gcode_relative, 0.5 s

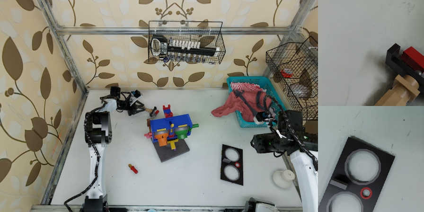R 238 -328 215, 46 8 -88, 14 -99 -1, 29. L 573 172 30, 25 -85 -46, -95 -30 5, 31. Camera -120 54 893, 63 2 -78, 1 -100 -2

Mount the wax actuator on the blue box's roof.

T1 G91 G1 X0.0 Y0.0 Z0.0 A0.0 B0.0 C0.0 S29.4
T2 G91 G1 X0.3 Y-0.8 Z-0.7 A0.0 B0.0 C0.0 S31.0
